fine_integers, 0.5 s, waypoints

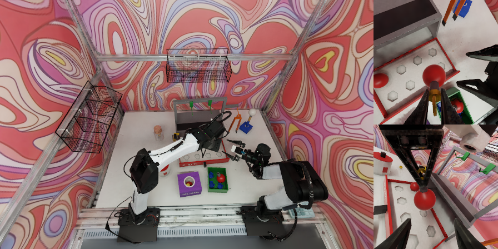R 310 -158 156, 55 84 -7, 74 -44 52, 64. L 308 -78 186, 44 -34 -83, -46 -88 12, 19. Camera -140 69 891, 64 -1 -77, -2 -100 -1
30959,-15812,15566,-15124,-14630,-19051,6436,30752,-7789,18610,27189,-6081,7689,1946

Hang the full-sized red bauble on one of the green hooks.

31039,-15767,15666,-15235,-14689,-19141,6550,31074,-9830,19268,26203,-8409,6797,1750
